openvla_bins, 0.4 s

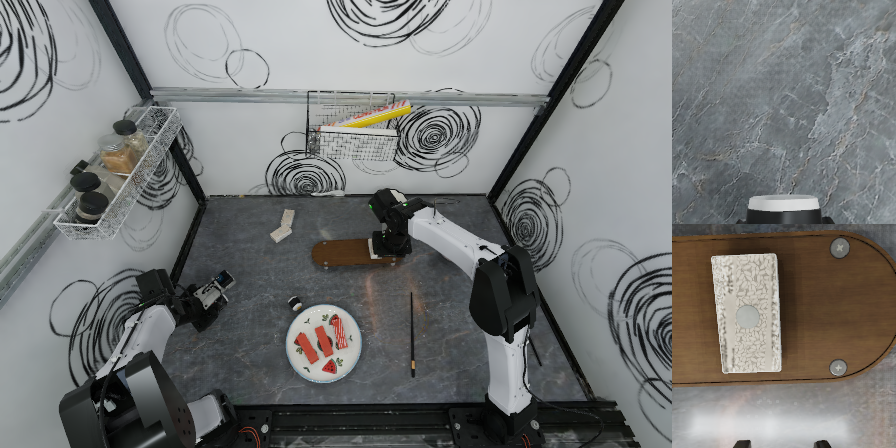R 150 87 847, -2 44 90, 100 0 3, 31. L -316 211 766, 23 9 97, 71 67 -23, 30. Camera 800, 1 -64 -77

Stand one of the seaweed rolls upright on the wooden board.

139 149 113 118 132 134 85 167 106 138 104 129 180 65
